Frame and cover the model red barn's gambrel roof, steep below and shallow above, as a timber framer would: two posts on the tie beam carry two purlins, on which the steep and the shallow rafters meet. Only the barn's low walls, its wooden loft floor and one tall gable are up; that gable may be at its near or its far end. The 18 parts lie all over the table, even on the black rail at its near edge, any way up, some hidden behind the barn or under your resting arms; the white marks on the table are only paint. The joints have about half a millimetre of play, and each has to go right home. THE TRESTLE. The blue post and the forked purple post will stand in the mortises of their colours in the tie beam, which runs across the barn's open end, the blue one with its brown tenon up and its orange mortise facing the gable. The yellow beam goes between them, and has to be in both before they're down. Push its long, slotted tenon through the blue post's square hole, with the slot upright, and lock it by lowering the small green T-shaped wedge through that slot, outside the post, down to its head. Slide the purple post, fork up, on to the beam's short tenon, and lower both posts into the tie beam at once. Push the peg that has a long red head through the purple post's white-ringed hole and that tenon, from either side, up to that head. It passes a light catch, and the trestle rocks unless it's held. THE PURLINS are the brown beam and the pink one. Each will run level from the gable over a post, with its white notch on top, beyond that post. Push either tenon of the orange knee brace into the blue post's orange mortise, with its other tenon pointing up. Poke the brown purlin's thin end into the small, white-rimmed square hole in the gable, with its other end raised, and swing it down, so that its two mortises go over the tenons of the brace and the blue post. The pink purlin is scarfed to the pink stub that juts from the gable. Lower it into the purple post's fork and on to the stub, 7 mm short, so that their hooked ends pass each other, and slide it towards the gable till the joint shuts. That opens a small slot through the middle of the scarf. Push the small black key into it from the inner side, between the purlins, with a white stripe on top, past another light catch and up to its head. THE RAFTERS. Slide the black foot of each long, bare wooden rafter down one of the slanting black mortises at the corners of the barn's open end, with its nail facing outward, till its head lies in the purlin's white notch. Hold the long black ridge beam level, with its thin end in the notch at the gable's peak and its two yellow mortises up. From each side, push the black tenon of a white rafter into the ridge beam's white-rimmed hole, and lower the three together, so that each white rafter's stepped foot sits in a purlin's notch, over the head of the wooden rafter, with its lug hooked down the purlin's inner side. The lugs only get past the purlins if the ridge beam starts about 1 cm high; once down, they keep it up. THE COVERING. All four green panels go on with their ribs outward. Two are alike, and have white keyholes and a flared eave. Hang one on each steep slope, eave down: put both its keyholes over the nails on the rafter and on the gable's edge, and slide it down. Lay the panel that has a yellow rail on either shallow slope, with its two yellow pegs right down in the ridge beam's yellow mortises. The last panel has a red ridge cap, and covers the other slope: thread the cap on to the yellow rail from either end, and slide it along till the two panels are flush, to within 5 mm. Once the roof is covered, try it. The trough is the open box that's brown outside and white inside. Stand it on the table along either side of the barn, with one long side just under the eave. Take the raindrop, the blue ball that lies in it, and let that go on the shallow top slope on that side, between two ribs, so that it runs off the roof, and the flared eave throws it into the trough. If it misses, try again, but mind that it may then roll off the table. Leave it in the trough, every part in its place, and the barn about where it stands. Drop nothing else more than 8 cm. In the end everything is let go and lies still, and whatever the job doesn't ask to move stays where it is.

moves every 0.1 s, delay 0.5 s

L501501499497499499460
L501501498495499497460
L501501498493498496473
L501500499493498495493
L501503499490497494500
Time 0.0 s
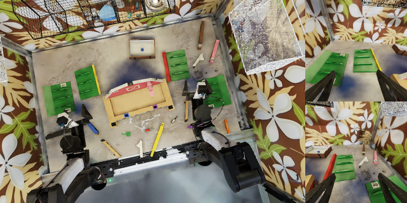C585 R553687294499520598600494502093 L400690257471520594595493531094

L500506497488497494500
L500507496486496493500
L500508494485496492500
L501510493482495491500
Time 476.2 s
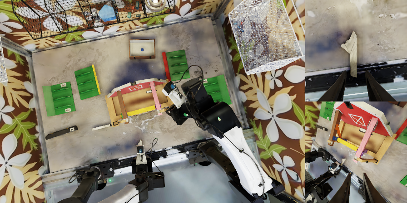C585 R516657257451587501570539560025 L485716193494593535600503508043

hold
hold
L500500500500500500460
L500500500500500500460
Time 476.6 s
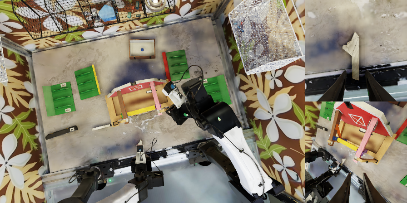C585 R516657257451587501570539560025 L484717193494593536600504507043

L500500500500499500478
L500500500500499500487
L500500500500500500487
L500500500500499500487
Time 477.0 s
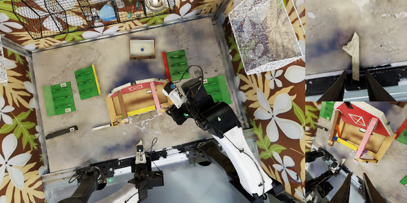C585 R516657257451587501570539560025 L484717194494593536600504507033

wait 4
R499496496505493502500
R498493492510487504500
R497490489513482507500
R496485487516480509500
R495482488518479511500
R494483489519478511500
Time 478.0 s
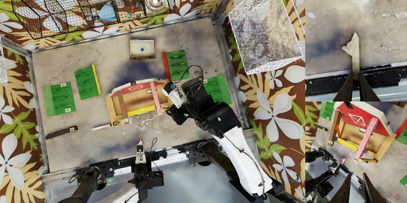C585 R516657257451587501569539561025 L484717194494593536600504507014

R494484489518478511500
R493484489518478511500
R493483489518478511500 L500493500
R493483488519477511500 L500486500
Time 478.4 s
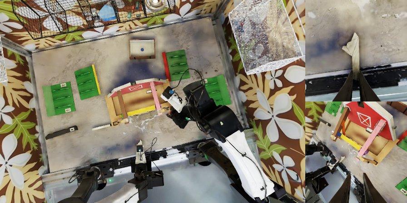C585 R516655254447585501558536574025 L484717194494593536600504507014

R494483488519477511500 L501474502500502498490
R494483488518477511500 L504463504499503495490
R494484488518478511500 L508454509497508488490
R494484487518478511500 L511449512495513483490
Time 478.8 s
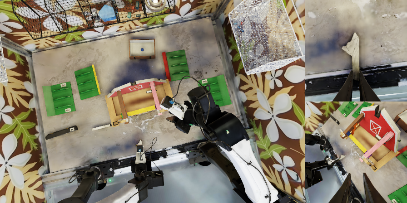C585 R515652250439579501538528588025 L484717194493593536600504508014

R496487489513483509500 L509463507495513487490
R496486489513483509513 L510465505494516486490
R496486488514482509513 L512466505493519486490
R497488489511486508507 L512470504494516486490
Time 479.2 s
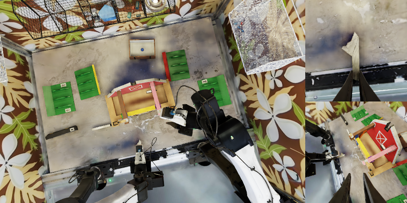C585 R514649247433574499516516597025 L484711195494593536600504508014

R497487487512485508500 L516462505494518483490
R497486485512483509500 L519458505493520481490
R498488487510486507500 L518464504495517483490
R498487486510485508500 L519458505495518480490
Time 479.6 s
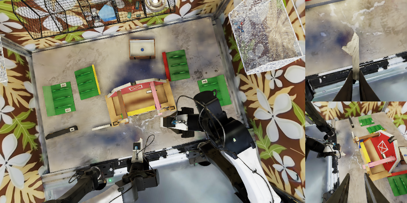C585 R513646244428569496498504600034 L484700199508594533600491500014

R498486485512483508500 L520455503495521479490
R498486487510486507500 L519460503496518481490
R498484486511484508500 L520455504497520479490
R497482485512483509500 L520452502496522477490
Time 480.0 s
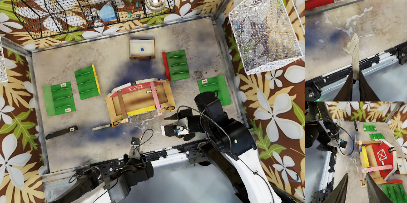C585 R512644242425565493483492598038 L484692204522594525598479492014

R497484487509486508500 L518457501497518480490
R497485486510484508500 L519453503498519478490
R497484485511482509500 L520451501497522477490
R497485486509486508500 L518458501498518480490
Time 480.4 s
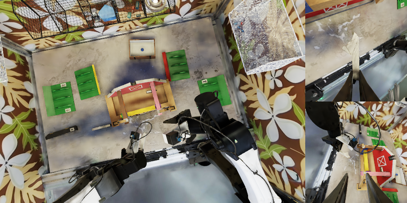C585 R512643239423562488470482594038 L486683208536592517593466484014

R497485485510485508500 L518455503498520478490
R498484484511483508500 L518453500497522477490
R498485486509485507500 L516458500498518480490
R497485484509484508500 L517454501498519478490
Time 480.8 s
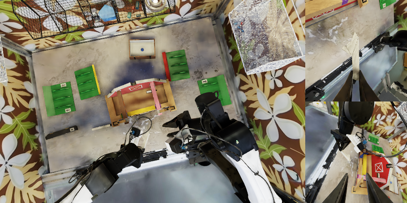C585 R511641236421559483459470586038 L488674211550586507585453476014

R497486482509483508500 L515454498498520477490
R498486483508485507500 L514456499498518478490
R499488487505490506500 L512459498499516479490
R499491489501494504500 L512461494499516481490
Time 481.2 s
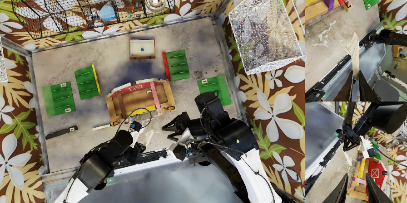C585 R511638234421557478450458576038 L490664216562578497574440471014

R499492491499496503500 L512461496500515481490
R499493492499497502500 L510464497501513482490
R499493492498498502500 L508471494501511485490
R500494494 L507473494502510486490
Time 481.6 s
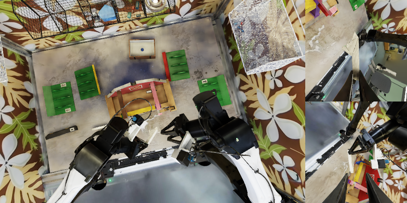C585 R511636232421555473442449564038 L492656220571569486562429467014

R500495496 L508473495502509486490
R500497497 L507473497502508486490
R500498499 L507473498502508486490
L507473498502508486490
